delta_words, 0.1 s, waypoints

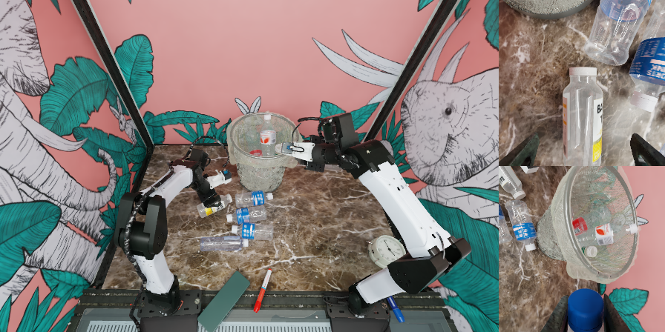R 163 528 487, -40 67 62, 15 -62 77, 29. L -141 783 485, 30 94 17, 49 0 -87, 82. Camera 884, 0 77 64, 100 -1 0

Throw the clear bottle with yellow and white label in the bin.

R cw 1 close 19 L down 2 tipaway 0 open 1
